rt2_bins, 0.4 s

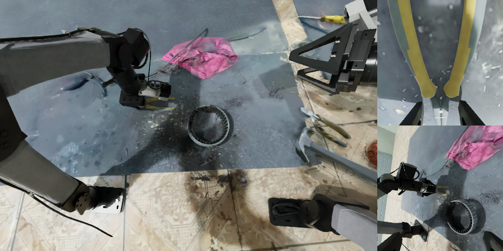R 288 -196 258, 39 77 -50, 18 -60 -78, 92. L 313 200 19, -2 1 -100, -100 -5 2, 40. Camera 52 1 539, 33 5 -94, 6 -100 -3

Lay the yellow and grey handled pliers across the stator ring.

0 128 128 128 128 128 128 0 128 128 128 128 128 128 144
